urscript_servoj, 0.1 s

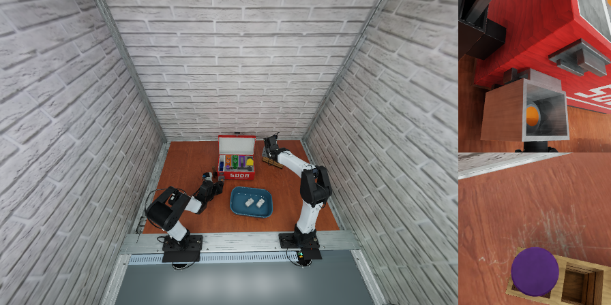R joints 17 110 84 -24 24 26, 504 -224 137, 67 -22 -71, -31 -95 0, 52. L joints -30 92 18 45 3 -48, 314 110 50, 73 -48 -49, -3 -74 67, 14. Camera -124 69 906, 63 -1 -77, -2 -100 0
servoj([0.2951, 1.9248, 1.4708, -0.4152, 0.4253, 0.4464]) # right
rq_move(113) # right
servoj([-0.5191, 1.6134, 0.3227, 0.7834, 0.0500, -0.8429]) # left
rq_move(218) # left

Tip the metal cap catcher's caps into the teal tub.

rq_move(112) # right
servoj([-0.5171, 1.5790, 0.3422, 0.7505, 0.0567, -0.8404]) # left
rq_move(255) # left
